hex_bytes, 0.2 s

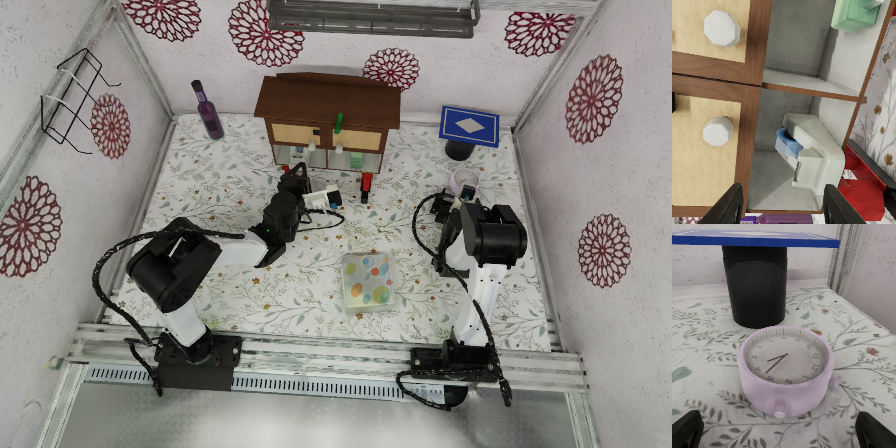R 369 901 556, 34 17 92, 94 -1 -35, 93. L -73 770 544, 20 11 97, 14 98 -14, 50. Camera 935, 1 89 46, 100 -1 0

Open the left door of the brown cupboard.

7EF8128117FF7FA7F900082B6CE7DD86982885B77A
